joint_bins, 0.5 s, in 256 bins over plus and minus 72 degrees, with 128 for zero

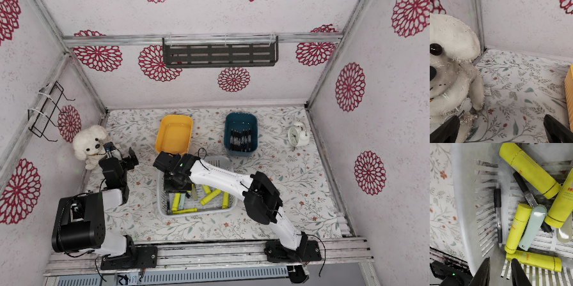R joints 62 125 113 -57 -6 59, 230 145 112, 7 32 -94, 7 -94 -32, 24. L joints 7 87 26 45 -9 -4, 395 383 130, 91 27 -30, 29 -96 1, 92. Camera -113 1 951, 55 -3 -83, -4 -100 1

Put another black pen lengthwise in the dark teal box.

128 128 128 128 128 128 59 128 128 128 128 128 128 255
